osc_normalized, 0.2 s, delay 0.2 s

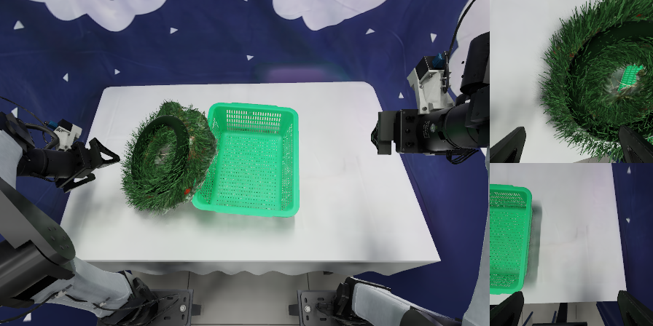R 269 -279 330, 49 -2 -87, -2 -100 2, 92. L 304 353 143, 37 -41 -83, 28 -81 52, 92. Camera -7 2 727, 49 0 -87, 1 -100 0

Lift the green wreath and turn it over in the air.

[0.000, 0.000, 0.000, 0.000, 0.000, 0.000, -1.00, 0.044, -0.030, -0.090, -0.007, -0.027, 0.010, -1.00]
